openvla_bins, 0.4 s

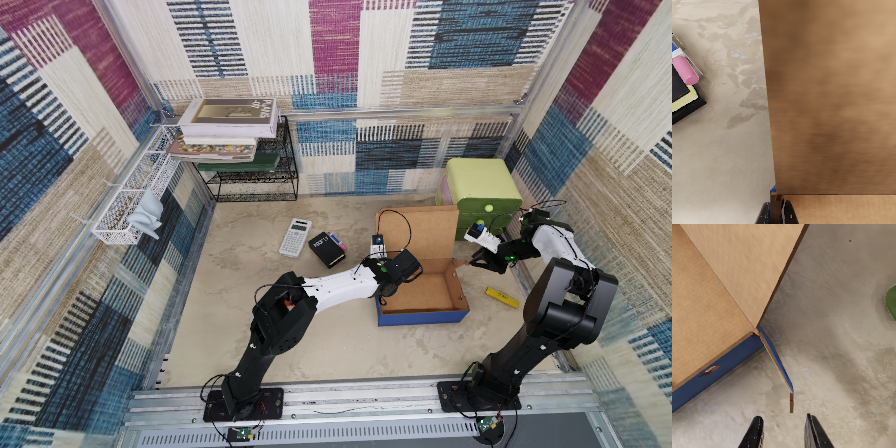R 429 110 880, -46 31 84, 56 -63 54, 26. L 123 142 901, -1 -6 100, 100 -5 1, 5. Camera 883, -3 -63 -78

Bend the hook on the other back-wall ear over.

128 137 138 128 128 128 72 128 128 128 128 128 128 0
